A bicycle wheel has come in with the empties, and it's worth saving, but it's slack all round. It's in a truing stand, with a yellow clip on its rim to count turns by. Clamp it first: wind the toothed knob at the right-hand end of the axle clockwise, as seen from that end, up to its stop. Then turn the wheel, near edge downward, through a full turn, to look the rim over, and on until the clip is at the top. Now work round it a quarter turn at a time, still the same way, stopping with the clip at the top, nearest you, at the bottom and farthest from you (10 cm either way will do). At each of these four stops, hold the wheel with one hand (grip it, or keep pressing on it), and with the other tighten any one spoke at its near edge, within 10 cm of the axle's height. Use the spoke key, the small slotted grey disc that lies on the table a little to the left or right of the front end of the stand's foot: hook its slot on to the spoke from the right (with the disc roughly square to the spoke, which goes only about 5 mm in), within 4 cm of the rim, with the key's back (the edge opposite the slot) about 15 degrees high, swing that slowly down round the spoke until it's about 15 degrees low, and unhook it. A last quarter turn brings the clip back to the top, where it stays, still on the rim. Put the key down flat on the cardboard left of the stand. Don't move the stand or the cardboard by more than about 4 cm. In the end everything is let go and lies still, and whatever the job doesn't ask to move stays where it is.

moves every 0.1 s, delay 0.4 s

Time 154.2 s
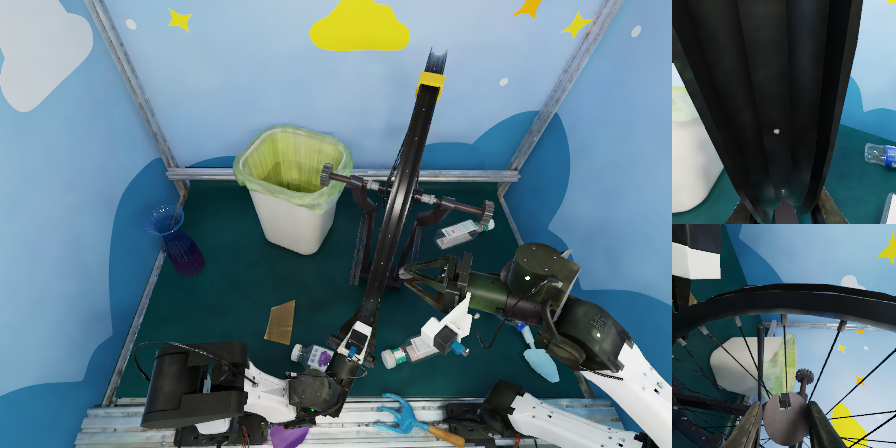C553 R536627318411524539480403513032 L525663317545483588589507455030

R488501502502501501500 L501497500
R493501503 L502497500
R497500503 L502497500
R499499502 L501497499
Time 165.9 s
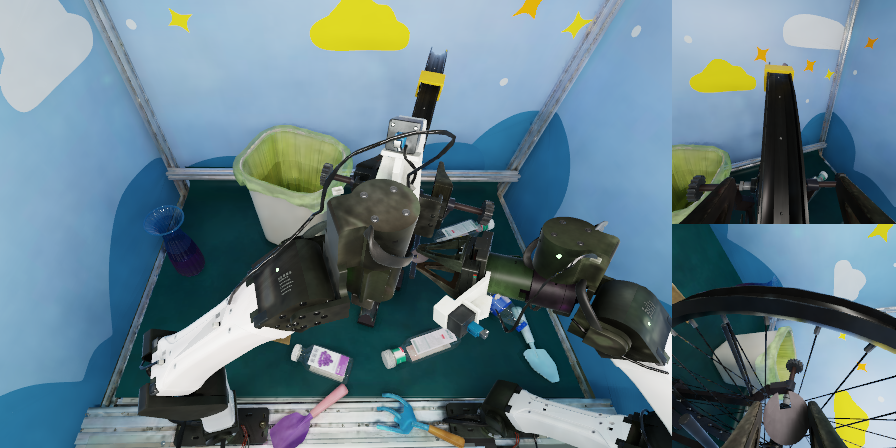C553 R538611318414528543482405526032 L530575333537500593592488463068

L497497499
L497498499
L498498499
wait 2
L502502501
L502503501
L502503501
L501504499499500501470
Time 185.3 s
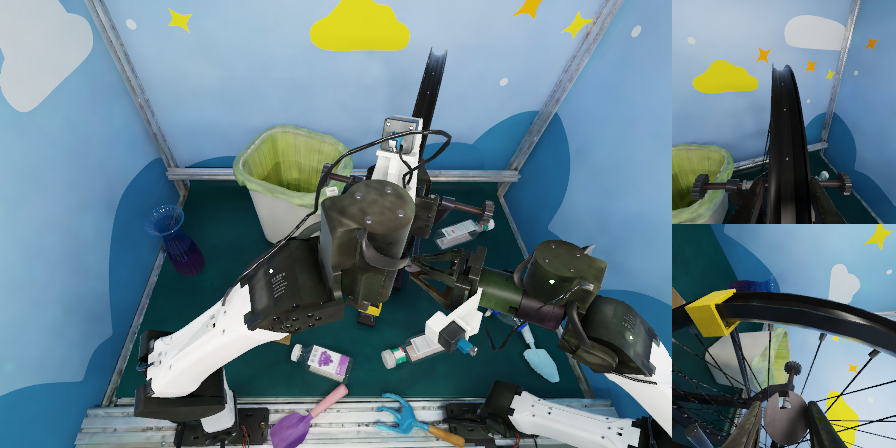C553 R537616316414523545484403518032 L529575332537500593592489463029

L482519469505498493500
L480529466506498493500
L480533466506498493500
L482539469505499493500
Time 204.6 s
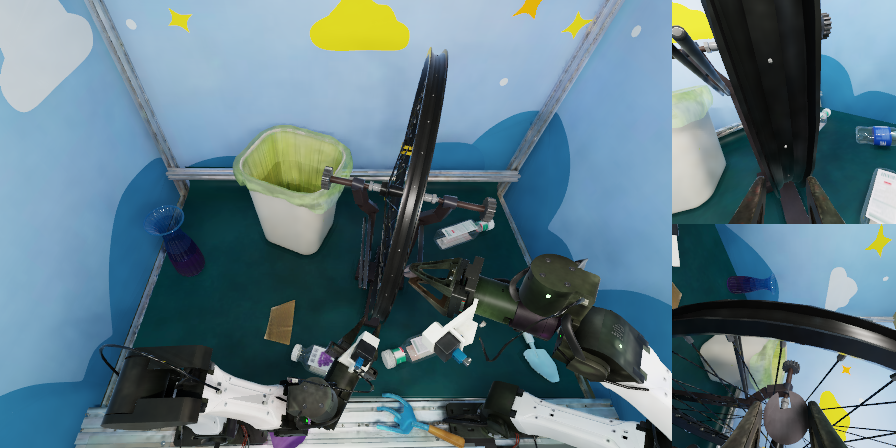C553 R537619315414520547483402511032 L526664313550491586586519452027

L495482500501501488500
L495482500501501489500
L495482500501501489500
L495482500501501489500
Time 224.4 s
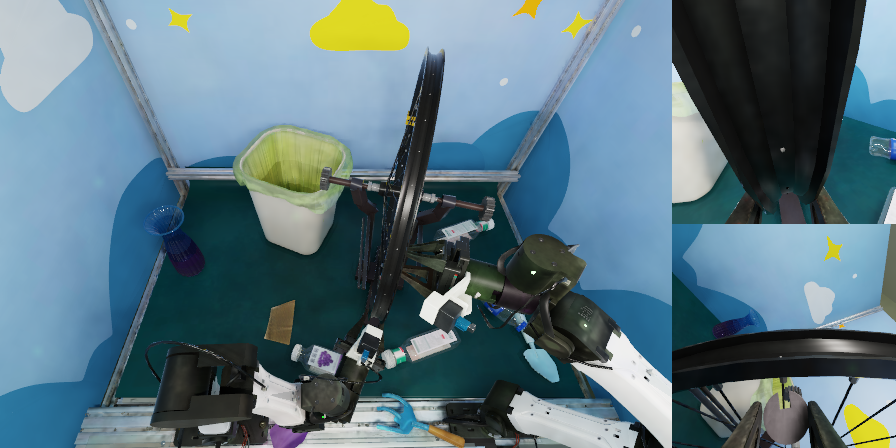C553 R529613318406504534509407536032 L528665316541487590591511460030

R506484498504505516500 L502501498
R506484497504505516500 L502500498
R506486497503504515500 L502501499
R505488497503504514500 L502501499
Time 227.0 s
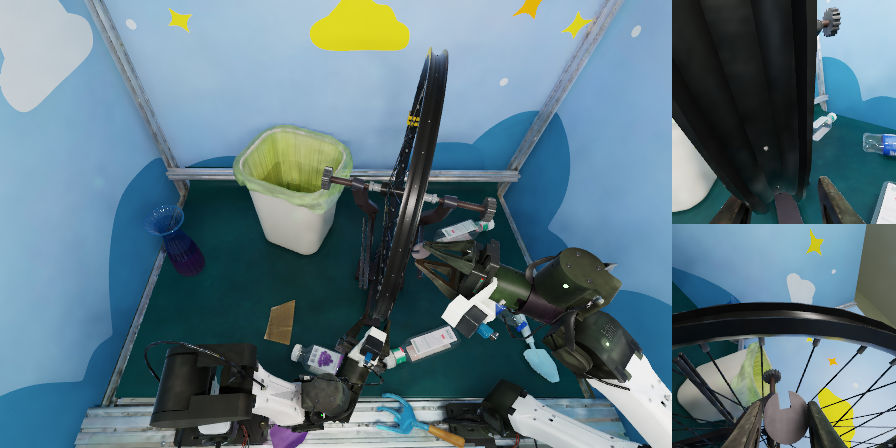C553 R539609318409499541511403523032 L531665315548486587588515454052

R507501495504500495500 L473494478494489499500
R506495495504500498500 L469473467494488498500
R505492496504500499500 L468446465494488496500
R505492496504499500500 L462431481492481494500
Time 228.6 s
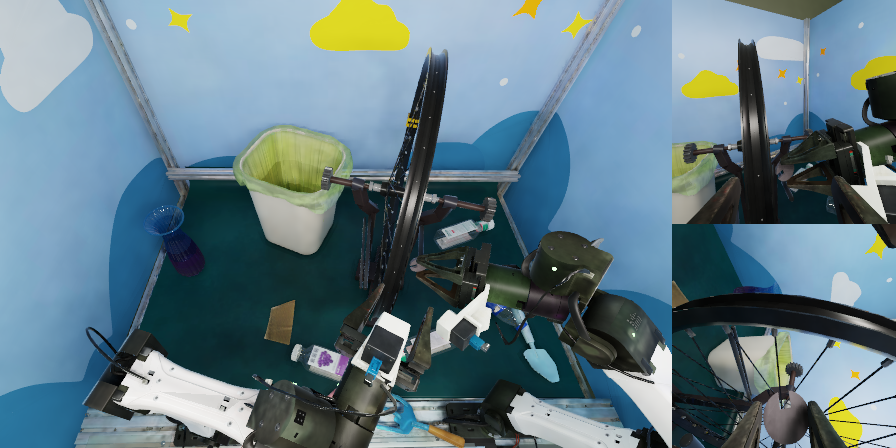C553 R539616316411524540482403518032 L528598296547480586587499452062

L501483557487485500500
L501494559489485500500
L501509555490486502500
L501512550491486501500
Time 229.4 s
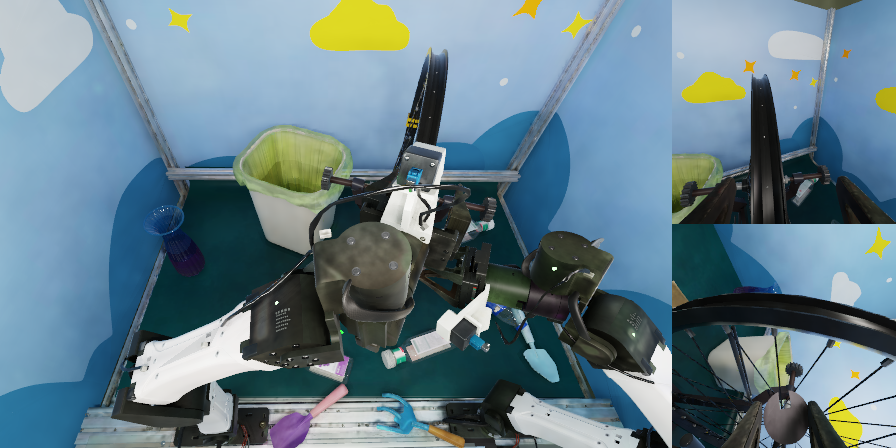C553 R539616316411524540482403518032 L533573322543494590590492457069

L480497517498483493500
L480497517498483493500
L480497517499483493500
L480497517499483492500
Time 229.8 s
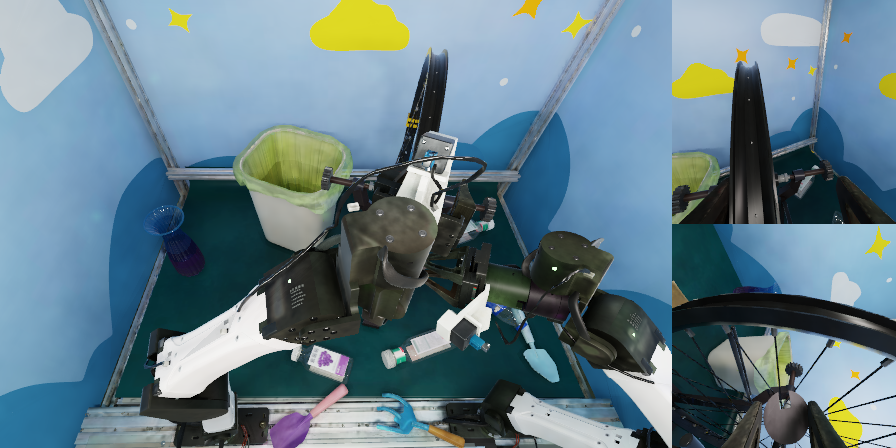C553 R539616316411524540482403518032 L537576327546500589589495454069

L480497516499483493500
L481498513499484494500
L482498511499485496500
L482498508500487497500
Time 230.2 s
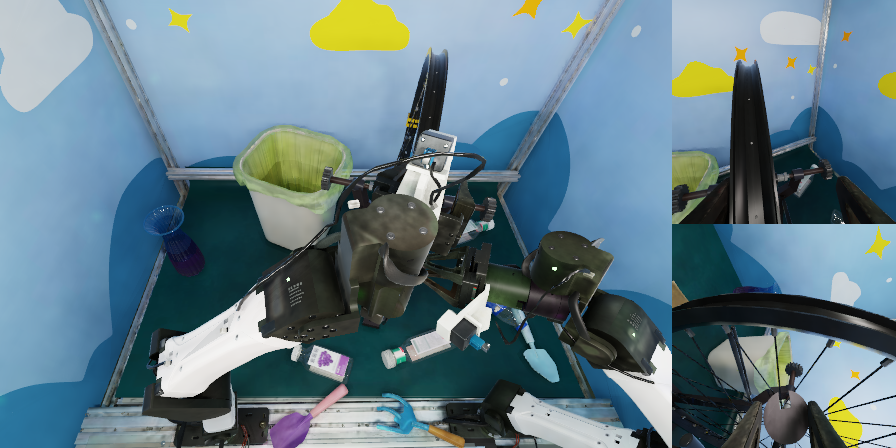C553 R539616316411524540482403518032 L537576328546500589589494454069

L483497506500489498500
L485497504500492499500
L488498503500494500500
L491498501500496501500
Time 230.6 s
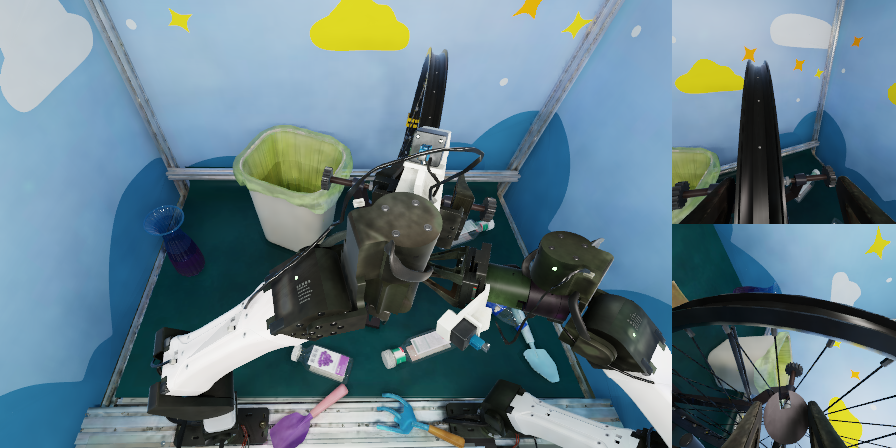C553 R539616316411524540482403518032 L536576330540499591591489460069

L494498501
L496498500
hold
L502503499
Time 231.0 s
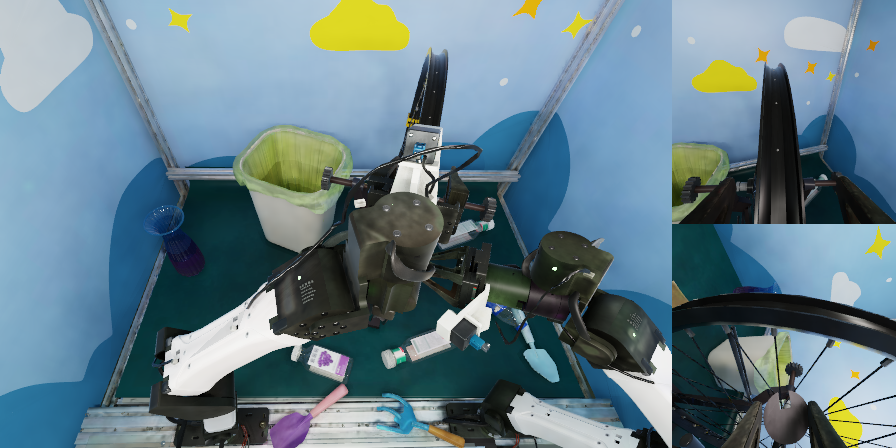C553 R539616316411524540482403518032 L533576331534499594593488467069

L502503499
L502502499
L501502500
hold
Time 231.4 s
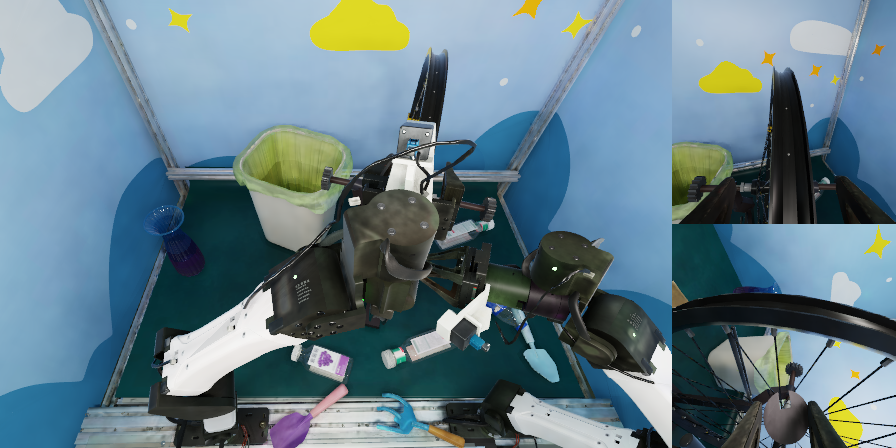C553 R539616316411524540482403518032 L532574331532498595594487468069

hold
hold
L502499500500500500469
L503497500500500500469
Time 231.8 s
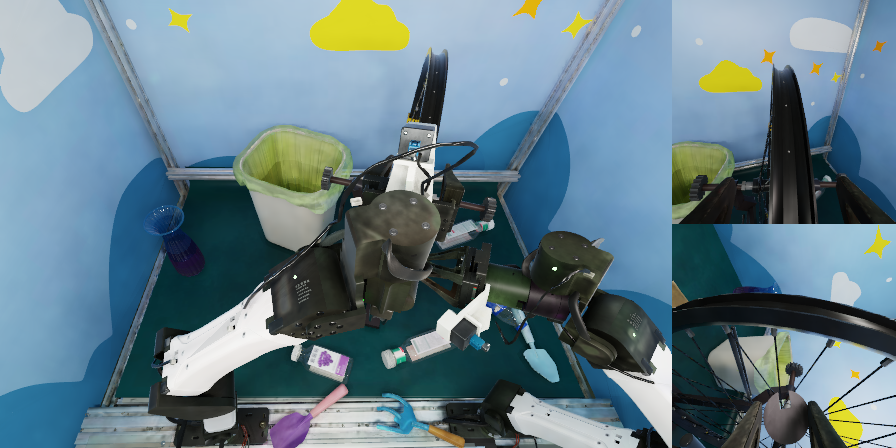C553 R539616316411524540482403518032 L532575331532499595594488469069

L503497500500500500472
L504500501500500501487
L503502501500500501493
L502503501
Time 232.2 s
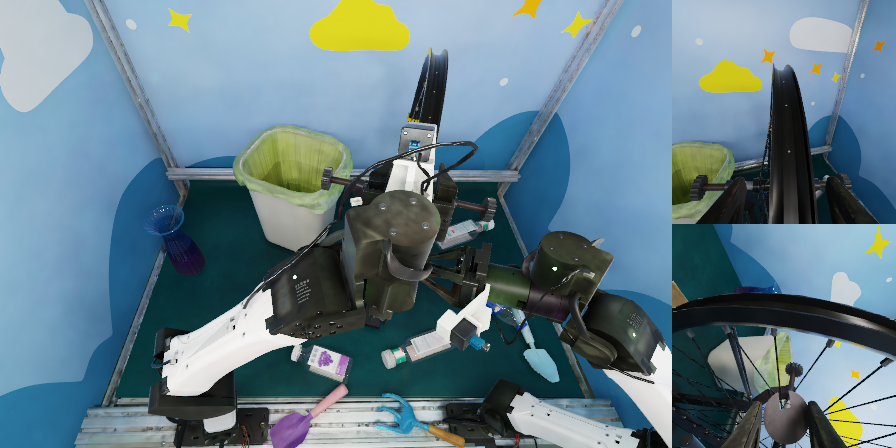C553 R539616316411524540482403518032 L531575331532499595594488468047

L502503501
L502503501
L501501500501499500500
L499500499501498499500
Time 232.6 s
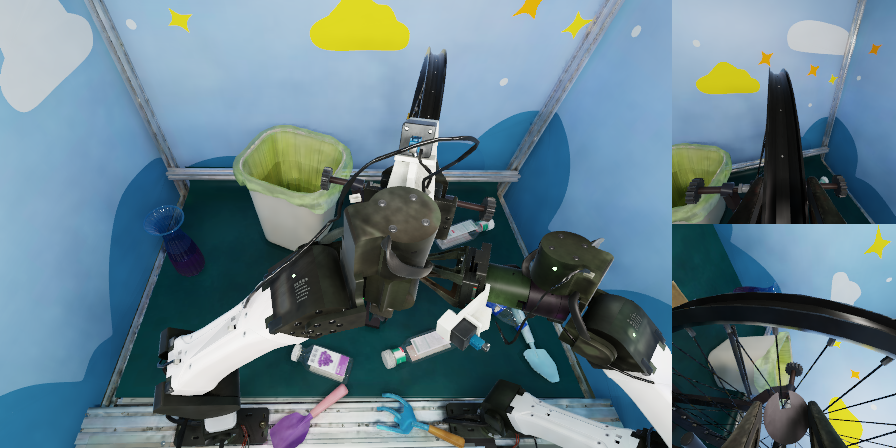C553 R539616316411524540482403518032 L532574331533498594594487467029

L495502492503498497500
L491504486503498495500
L486513477504497495500
L484518471504497494500
L482529467504498494500
L481534466504498494500
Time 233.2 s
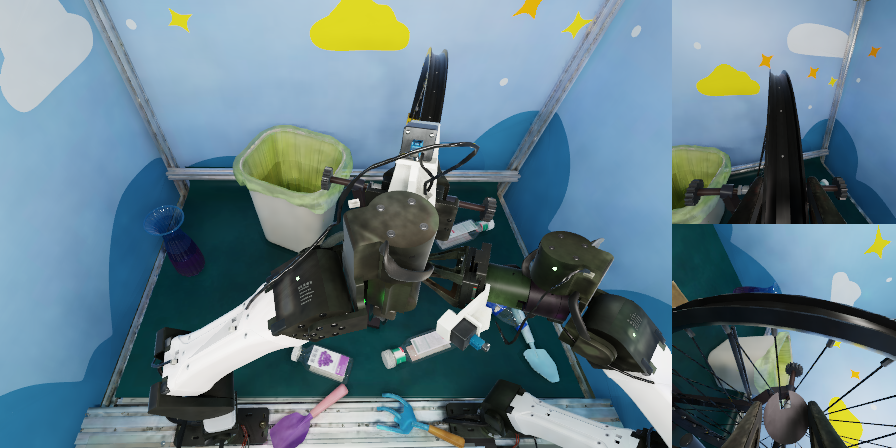C553 R539616316411524540482403518032 L532574330533496594594487467029

L481540468504499493500
L483543470504500493500
L486548475503501493500
L488550478503501494500
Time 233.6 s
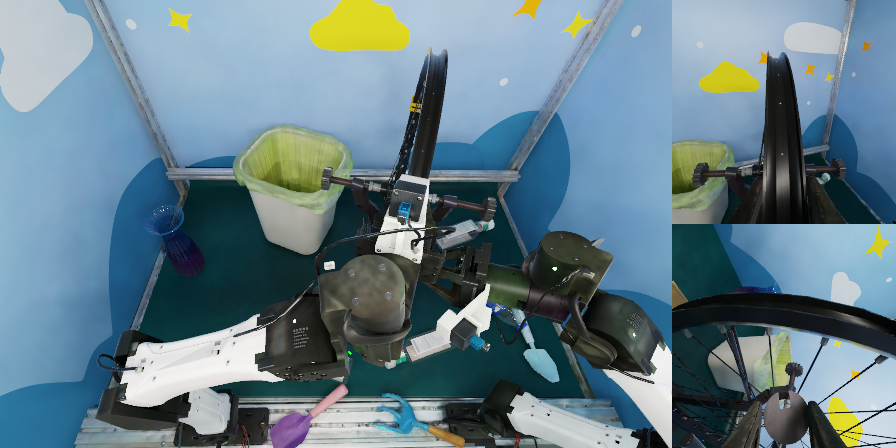C553 R539616316411524540482403518032 L530584320534492594593491466029

L491553482502502494500
L492554485502503495500
L494556491502503496500
L495557494502504497508
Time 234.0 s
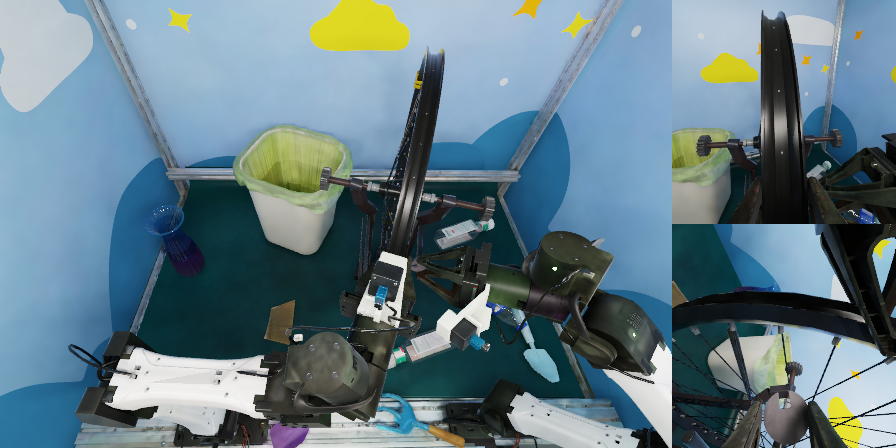C553 R539616316411524540482403518032 L527602310536488593593495463029

L498557499502504497500
L502559502503504499500
L507562507503504502500
L509563512503504504500
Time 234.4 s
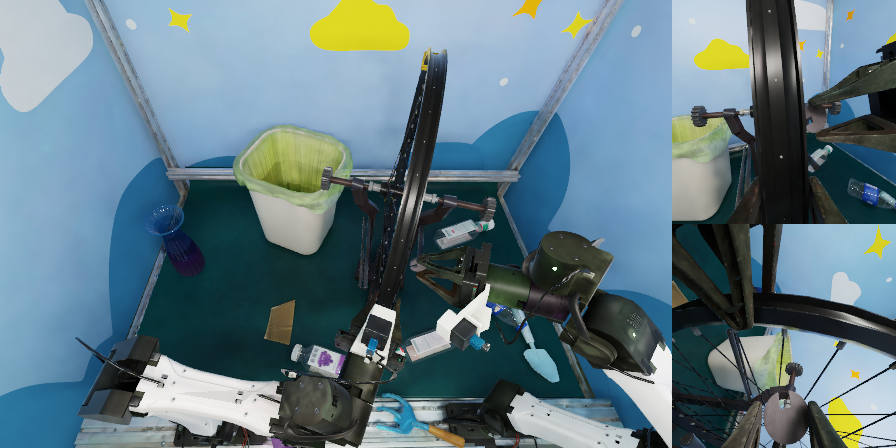C553 R539616316411524540482403518032 L526624306539487591592500461030

L508557515503504505500
L507551517502503504500
L505536513501503502500
L503525509
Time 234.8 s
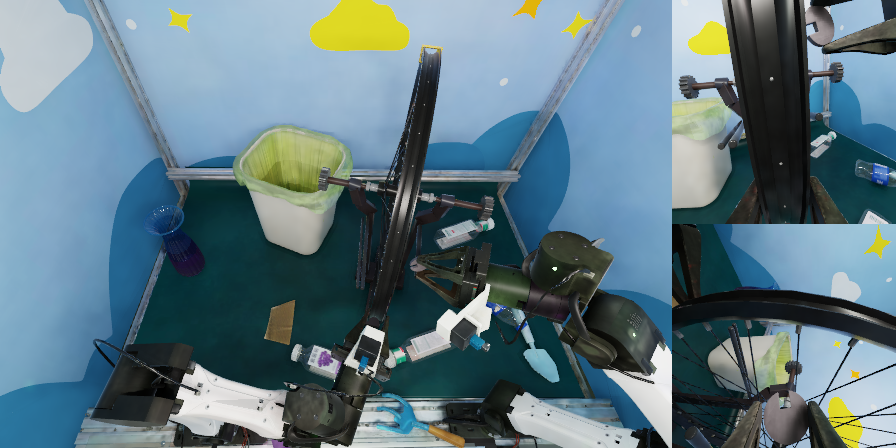C553 R539616316411524540482403518032 L526645307540486591592505461030

L501513504
L500507501
L500506500
L500506500
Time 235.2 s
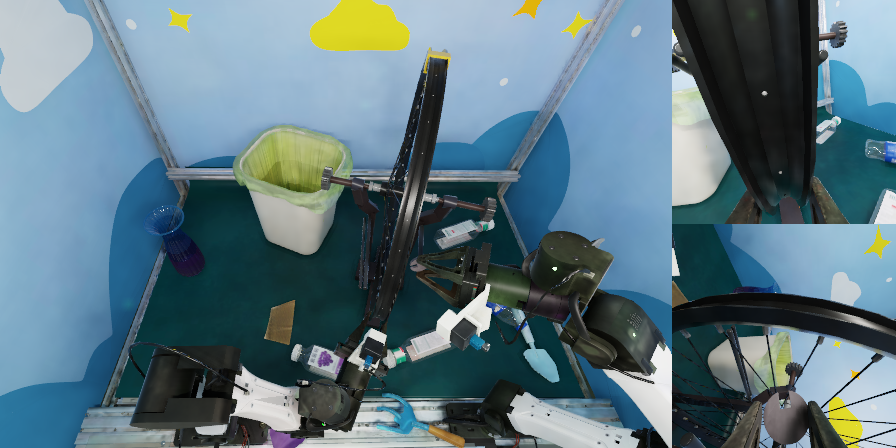C553 R539616316411524540482403518032 L528660313541487590591512460031

L499506500
L499505500
L500505500
L500505500
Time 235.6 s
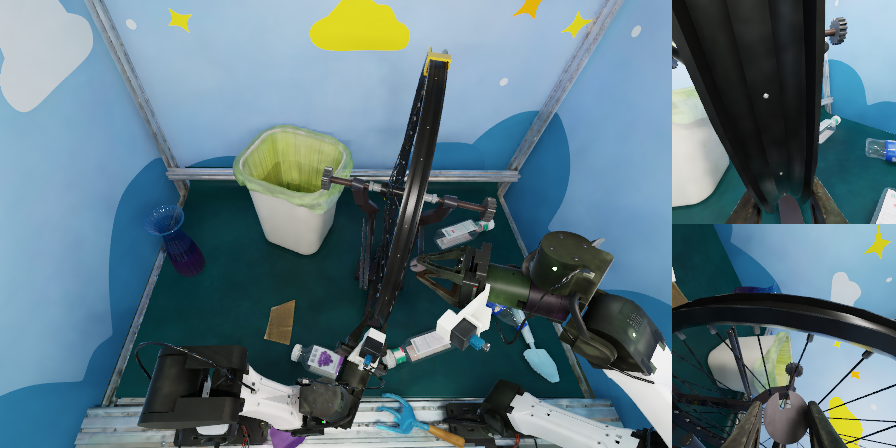C553 R539616316411524540482403518032 L528661314542487590591512459030

L500505500
L499504500
L499503499
L499503499
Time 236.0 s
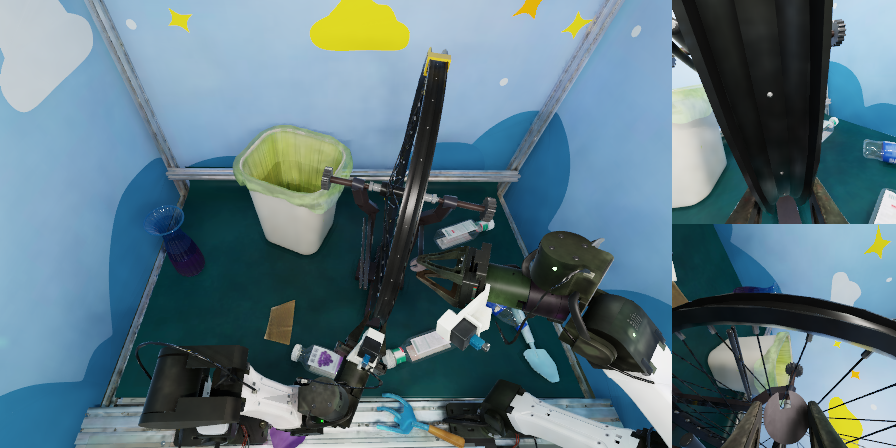C553 R539616316411524540482403518032 L528661314543486589590511458030

L500502499
hold
hold
hold
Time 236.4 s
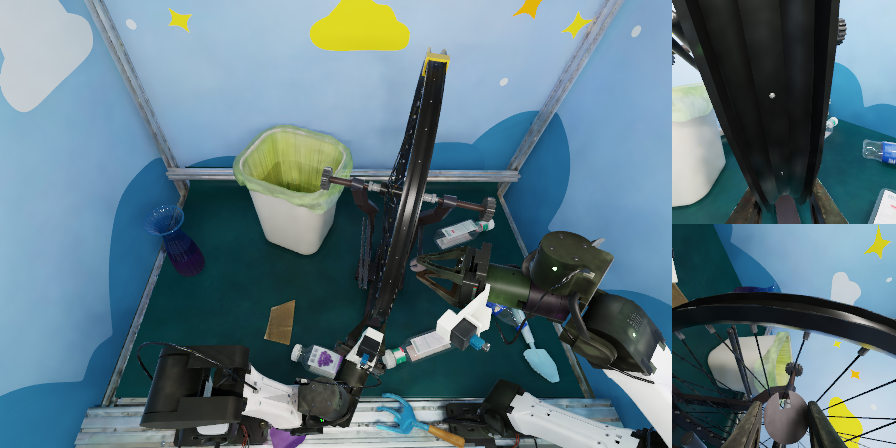C553 R539616316411524540482403518032 L528662314543486589590510458030

R499499498500499502500 L497503498500499502532
R498498495500498503500 L495503495500500502532
R495495488500494507500 L496499492501501500518
R492494481499491511500 L499492491501501496500
R489493475498487515500 L497485484501501494500
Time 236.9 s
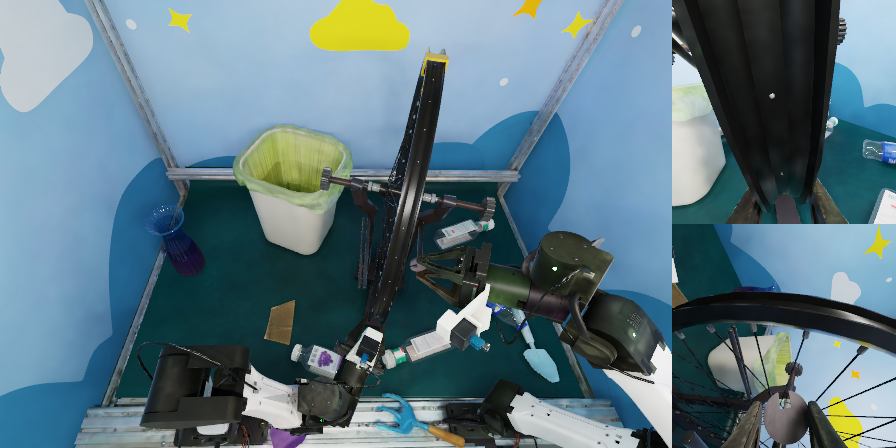C553 R539616316411524540482403518032 L528663314543487589590510458037

R487489469498483517500 L494481477500501493500
R486484467499481519500 L491469467499503492500
R487481466499480520500 L488457462498503490500
R488480466499479521500 L493448462498511485500
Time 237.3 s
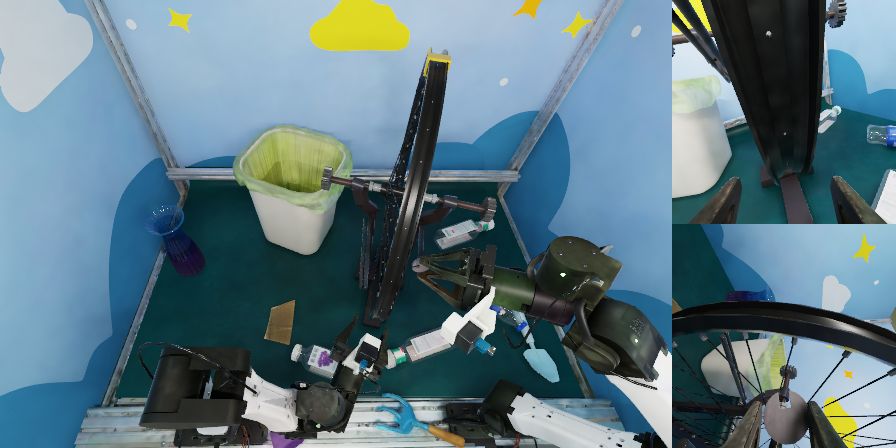C553 R539614314409517538489402517032 L526667312543490590590515459061

R488481468498479520500 L500449464498518482500
R490480467499479520500 L509452472497525482500
R492479466499479520500 L516455474497531482500
R495479466499479520500 L520457475495536483500
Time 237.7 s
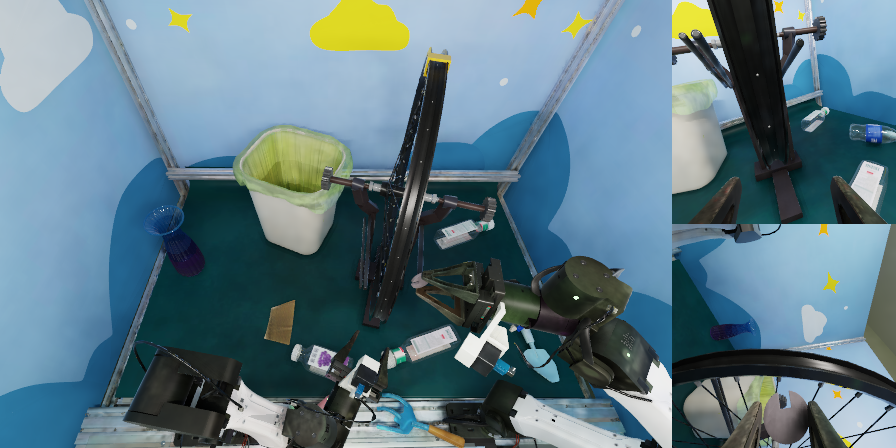C553 R537610305403500523504402517032 L525662300548490587587513453061

R496479467499479520500 L523459474494540485500
R497480468499479519500 L523459475493542488500
R498481469499479519500 L522456475492543488500
R497483471499480518500 L518452474491544489496
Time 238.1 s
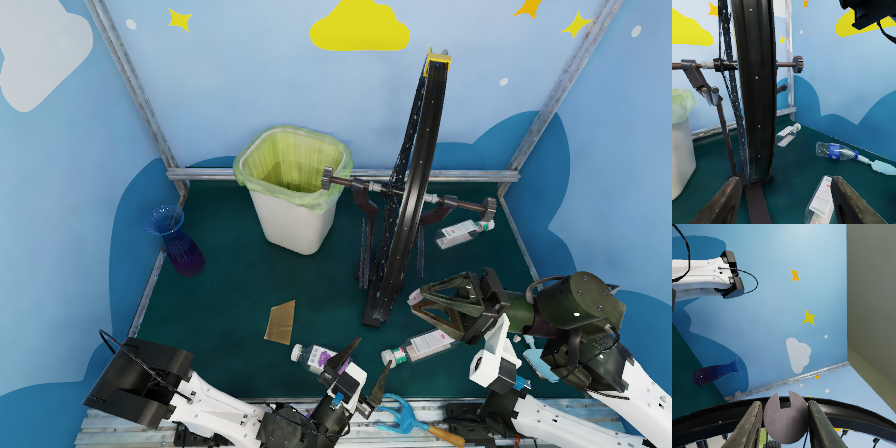C553 R533606296402482503519404522032 L525650293562484577577498437061

R497486472499480518500 L513451473490545490500
R498487474499481516500 L506447473489546490500
R500489477498483515500 L500442473488547490500
R502492482499487511500 L492437472487547490500
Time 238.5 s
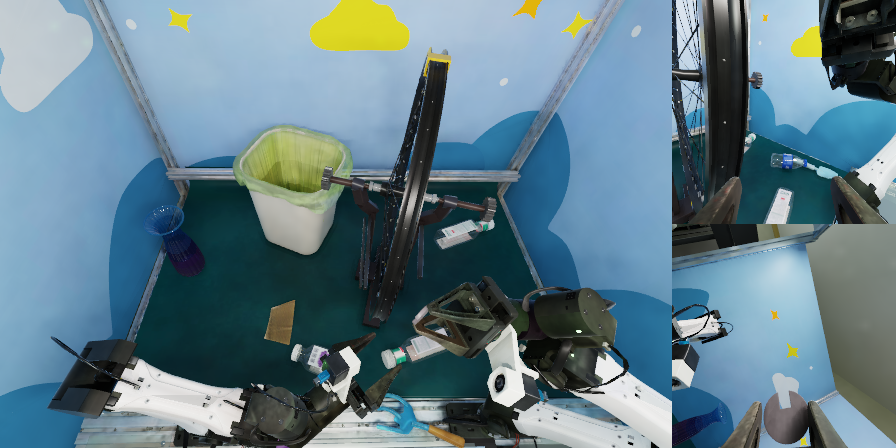C553 R532600287408463484532409527032 L529641291582480554552486416061

R502496486499490508500 L486432470488548491500
R501501493498494504500 L479427468488548492500
R500505496498496501500 L472422467489549492500
R497508499497498498500 L470427466492546495500
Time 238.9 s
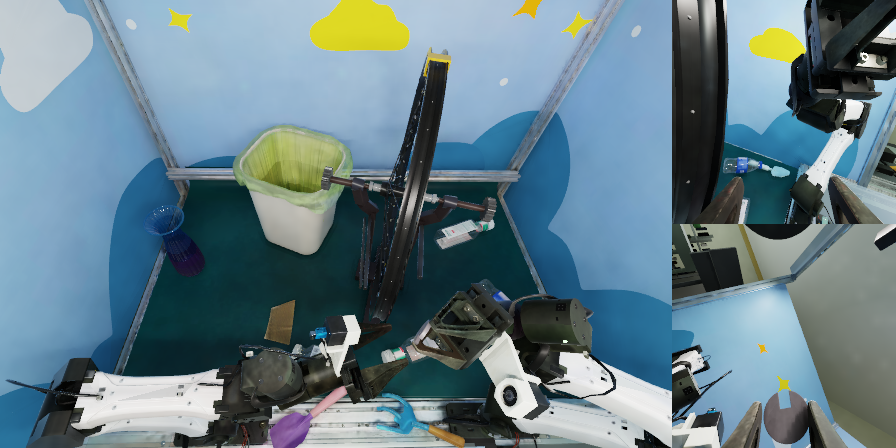C553 R530595280420449468540415535032 L532631291595481526521472406058

R494511500497498496500 L469434467494544497500
R492512501497499496500 L472447467498536499500
R493511502497499496500 L474456469501529498500
R495507502498500497500 L478466471505520496500
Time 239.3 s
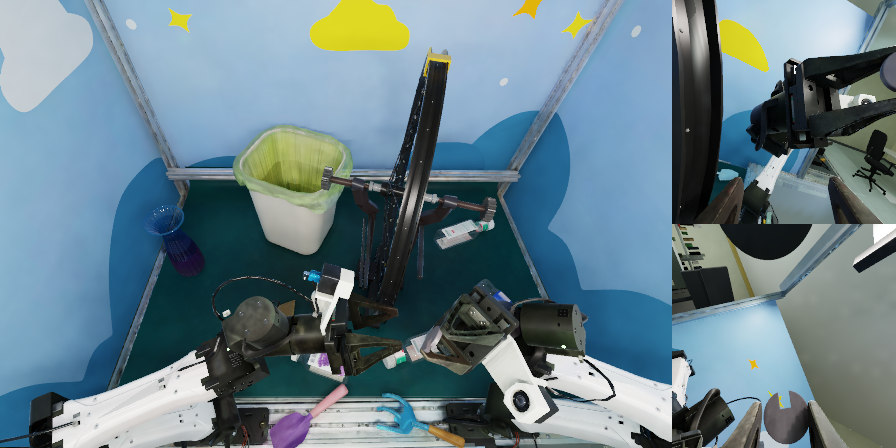C553 R531592277426443463545418536032 L528615290597478496486457411058

R496504503 L481471476507512494500
R497502502 L484474481508507492500
R497502502 L486474485509504491500
R498501502 L486474487509503490500
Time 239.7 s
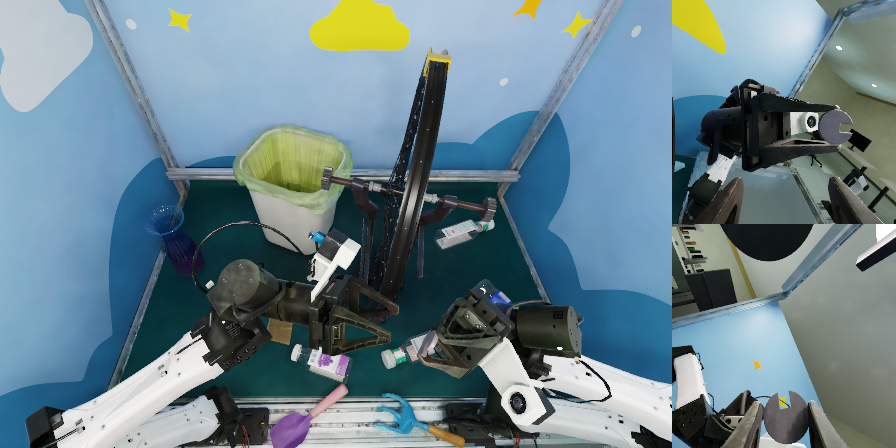C553 R531594277426444463543418538032 L524605287593479469463445425058

L487474488509502490500
L488476490508501491500
L490482492507501493500
L494490495504500496500
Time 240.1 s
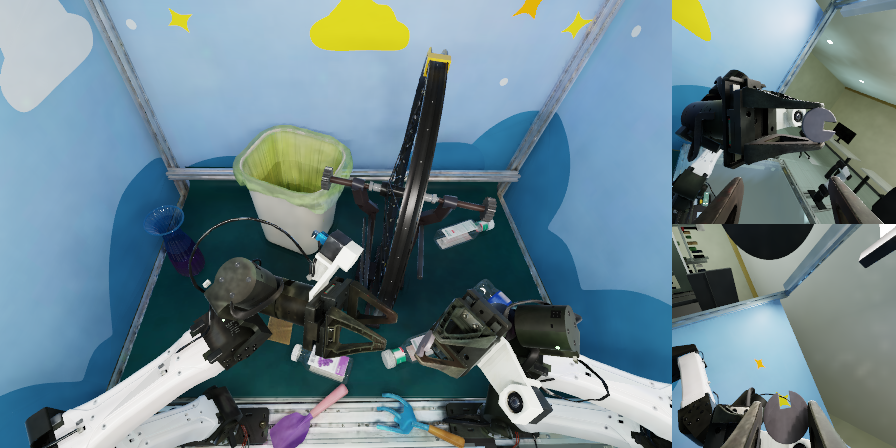C553 R530595277425445463541418539032 L523604284591480463459444428058

L498498499
L501502501
L502503502
L502503502
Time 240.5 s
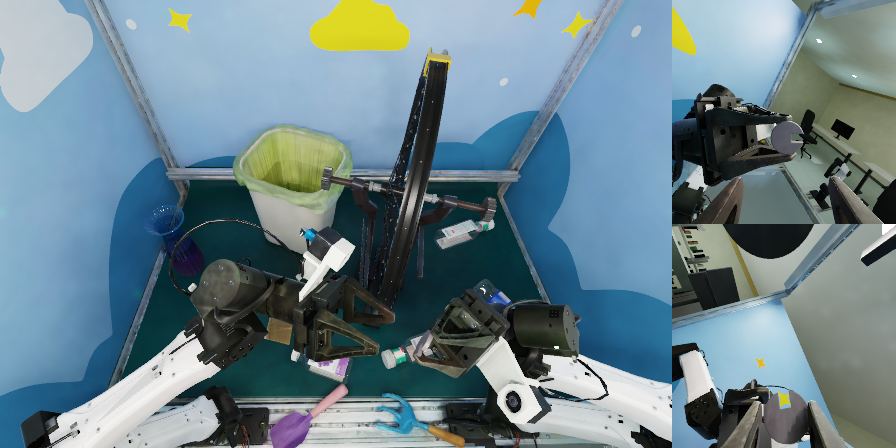C553 R530595277425445463541417539032 L520598281588476460453453425058

L502503502
L502503502
L502503502
L502503502
L502503502
L502502502
L501502502
L501502502
L501501501
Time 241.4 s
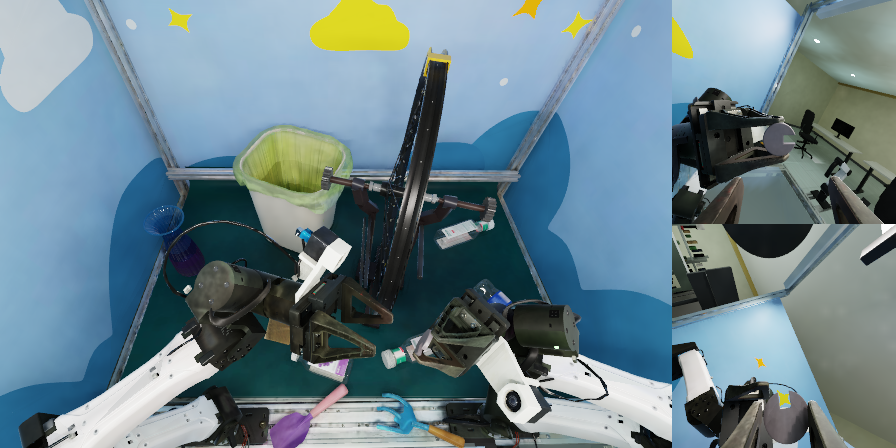C553 R530595277425445464541418539032 L520597281588475460453454425058

L501501501
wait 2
L505499500499500501500
L510497499498499502500
L515494497497499502495
L517490494498499501495
L516489494499499500494
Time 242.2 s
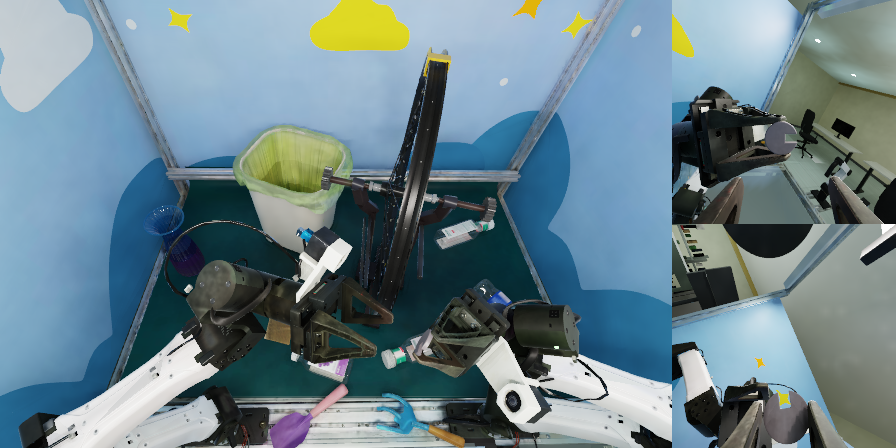C553 R530595277425445464541418539032 L520598281588476460453453425058

L515490495
L514491495
L513490494
L510490494
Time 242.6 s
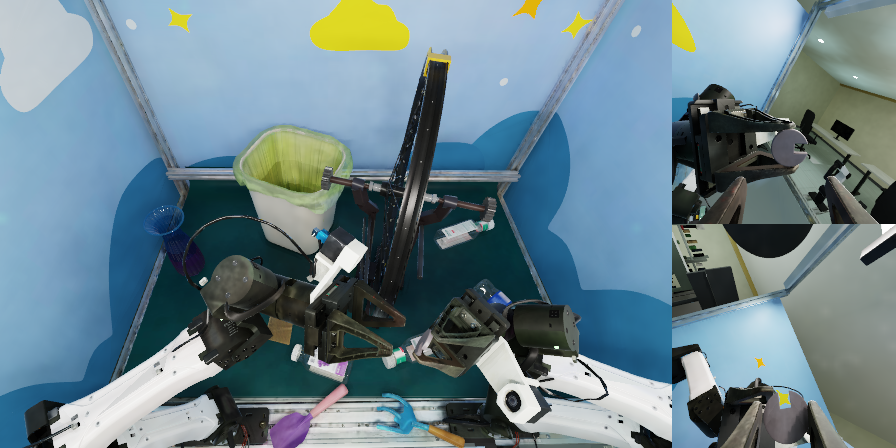C553 R530595277425445464541418539032 L525598281589477461454449427053

L507490494
L503490496502499498495
L500491497501499498495
L500492498501500498493
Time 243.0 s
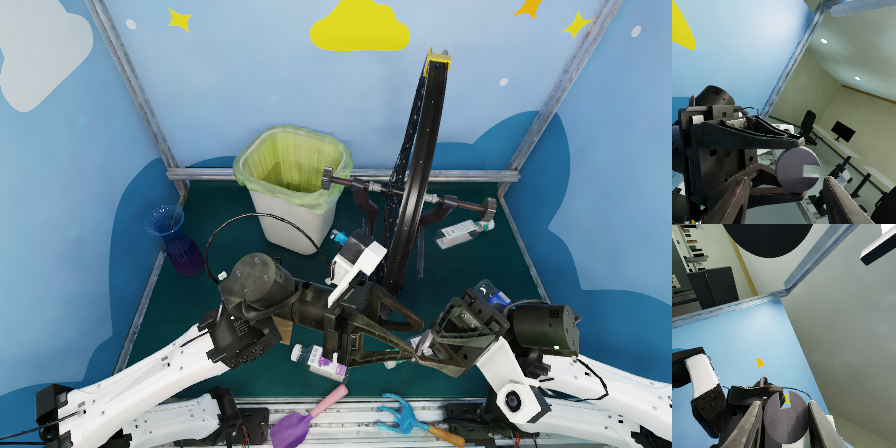C553 R530595277425445464541418539032 L530597279590478462456448427051

L500493499501500498493
R499502500 L500494499500500498493
R499502499 L500495499500500499493
R498502499 L501496500500499499493
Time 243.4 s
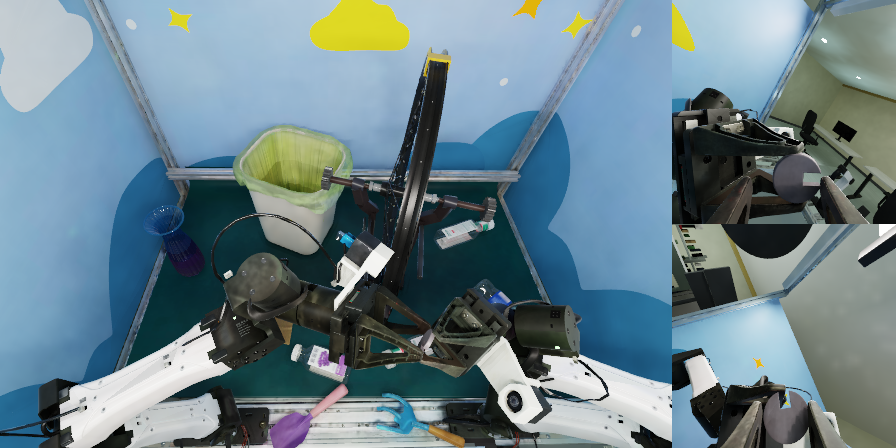C553 R530595277425444464542418538032 L531596278590478462456449426045

R498503499 L501497501500499500493
R498502499 L501498502500499500493
R499502499 L501499502499499500493
R499502499 L501499501499499500495
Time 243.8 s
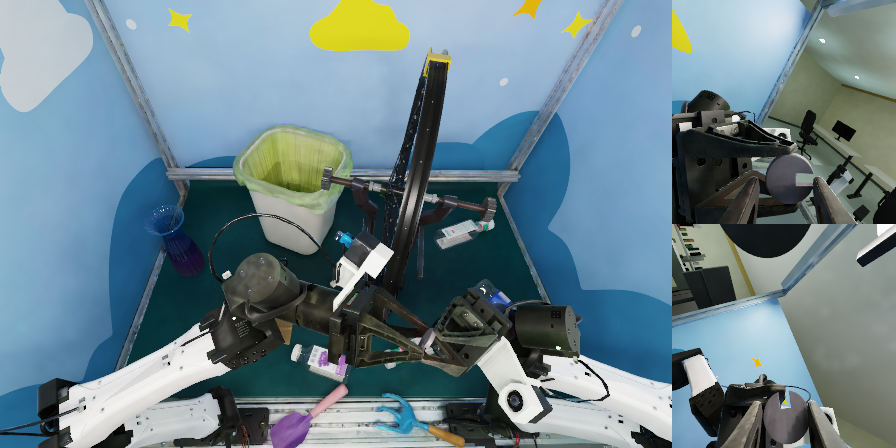C553 R530594278425444464543418538032 L531595278589477461455450426035

R499502498 L501500502499499500495
R499502498 L501500502499499500506
R499502499 L501500502
R499502499
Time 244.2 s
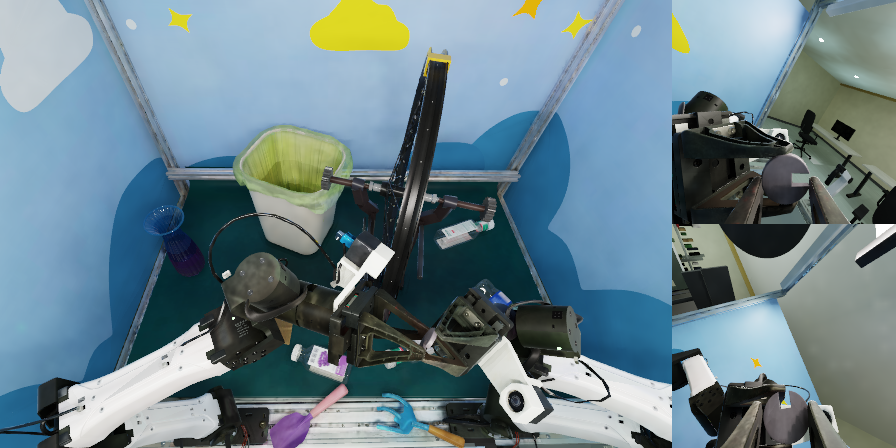C553 R530594278426444464544419538032 L531595277589477461455450426031

R499502499
R499502499
R499502499
R500501498
R500501498
R500501499
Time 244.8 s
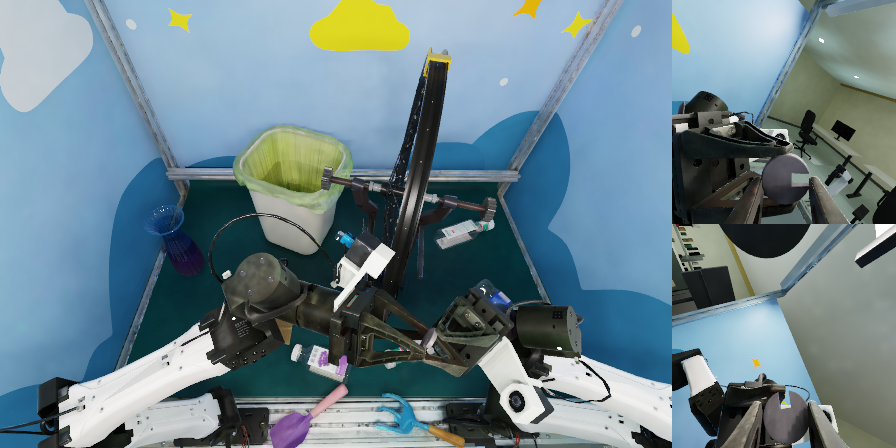C553 R531594278425444464543419538032 L531595277589477461455450426031

R499502499
R500501499
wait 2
R500501499500499500523
R500501499500499500523
R501499500500500501514
R502496502 L496499495502502499500
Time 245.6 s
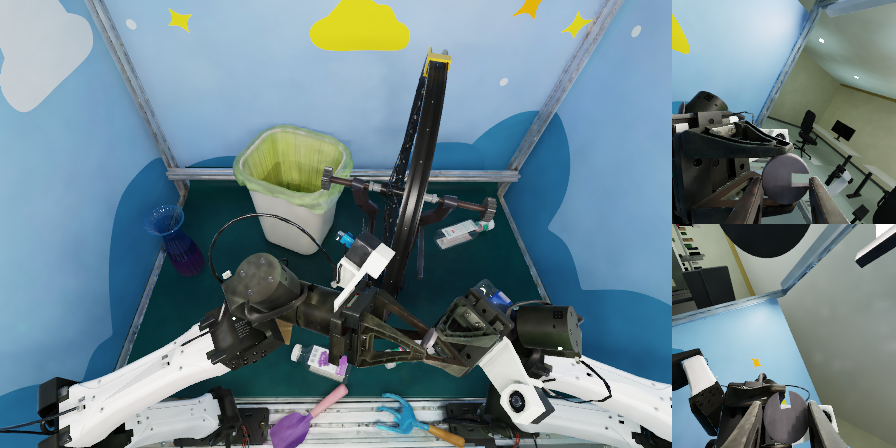C553 R531594277425444465543418538032 L531595277589477461455450426031

R502496502 L496499495502502499500
R502497502 L496499495502503499500
R506500504 L496499495502503499500
R511504507 L496499495502502499500
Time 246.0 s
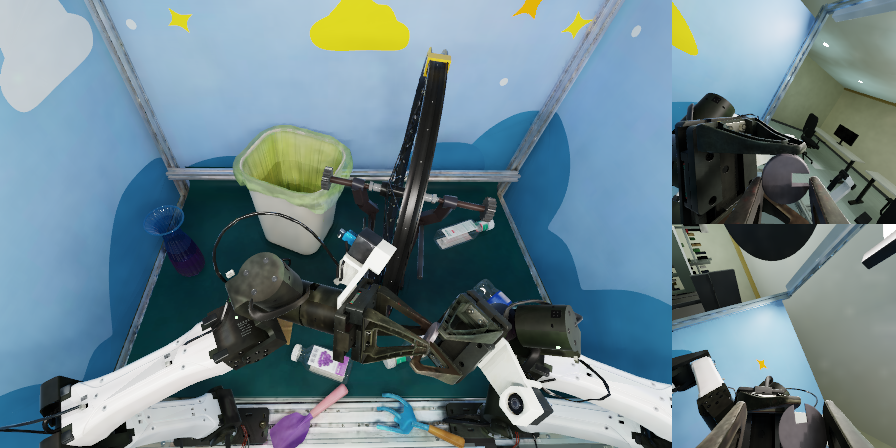C553 R530595277425446462540417538053 L533595279590477464457448426031

R521513512 L492500496502503499500
R529521515 L488501498502503499500
R530518510 L479511504505501502500
R527511502500496502500 L473522508507500505500
R519502494501495502500 L473545513512498512500
R513500494501496502500 L477567515516497518500
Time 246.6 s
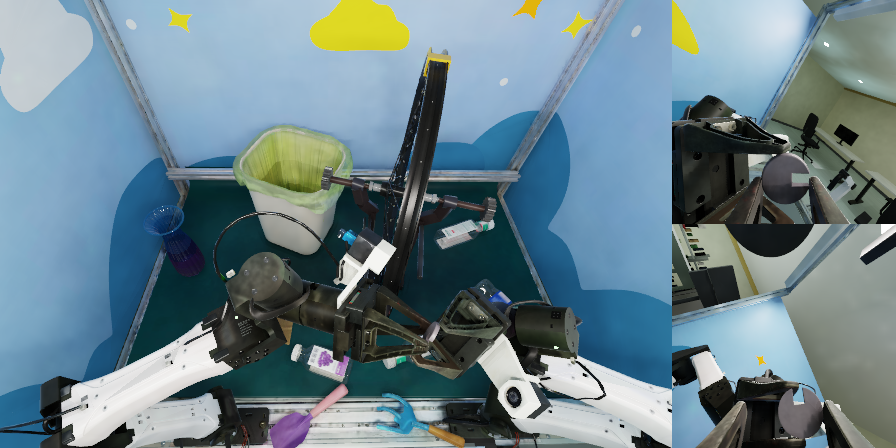C553 R532598280424446465541417538053 L532596280590477464457448426031

R507499495 L479583517518497523500
R504501499 L478592518517497525500
R503501500 L474594517516497525500
R502502502 L470594515516498524500
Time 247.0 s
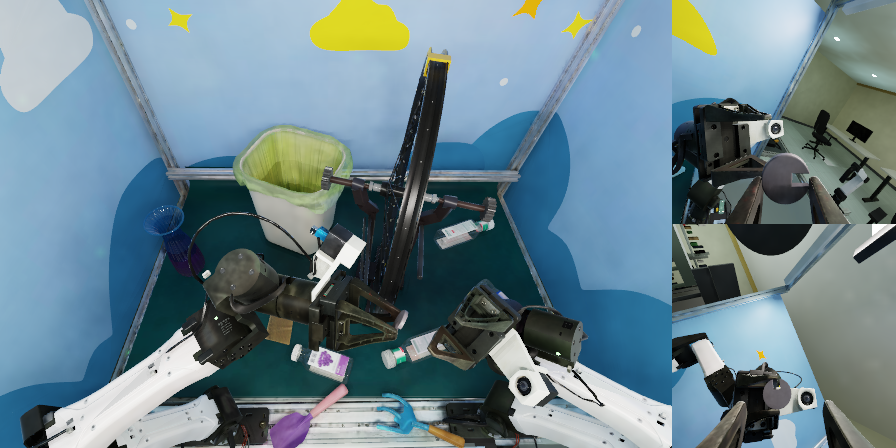C553 R539602283424445464542417538053 L524602286594484469465452420031

R501502502 L467592514515500523500
R500501502 L465590513515501523500
L465588513514503524500
L465586514513505525500
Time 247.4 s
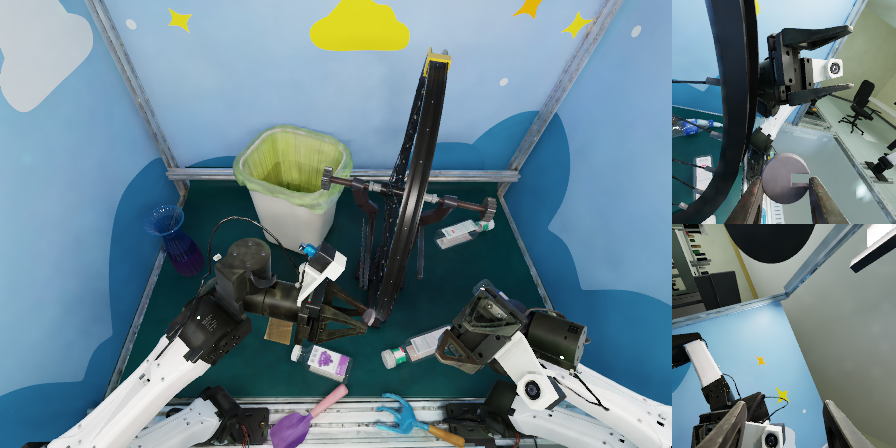C553 R540602281426445462542417538053 L517626296598511481487461409031

L463583516513507527500
L462581517513510528500
L459579518512513529500
L458577518511515529500
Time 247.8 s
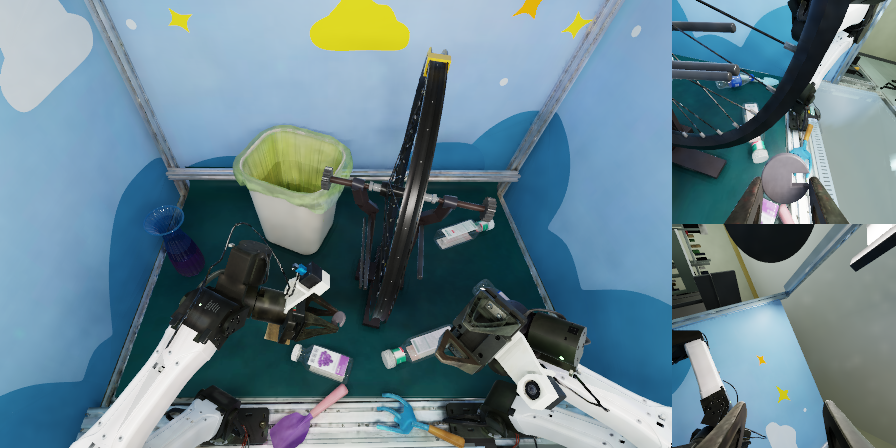C553 R540602282426445462542418538053 L507652306593537492502474403031

L456574520509517529500
L455571521508518529500
L457563520506517527500
L460555520506516525500
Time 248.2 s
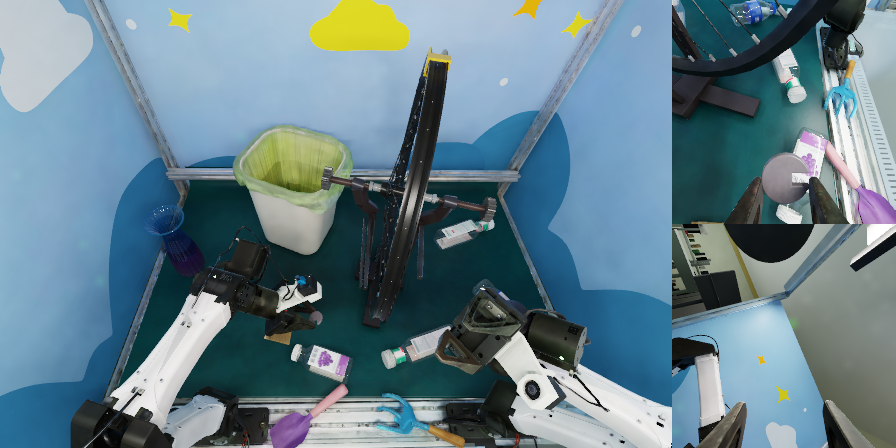C553 R540602282426445462542418538053 L495677317577563497506488401031

L470538514505514518500
L478526510503511513500
L488512502500507507500
L495504497498505503500
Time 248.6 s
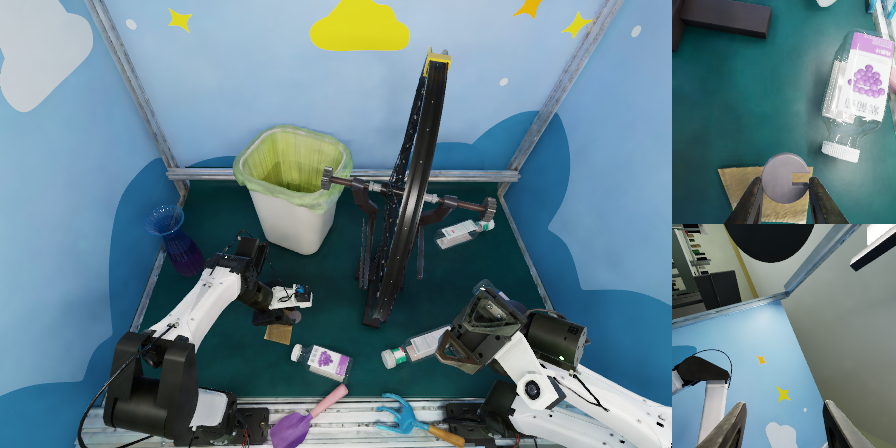C553 R540602282426445462542418538053 L481700327554584495496497400031

L499500493496503501500
L501499492495502499500
L502499491494502499500
L502498490494502498500
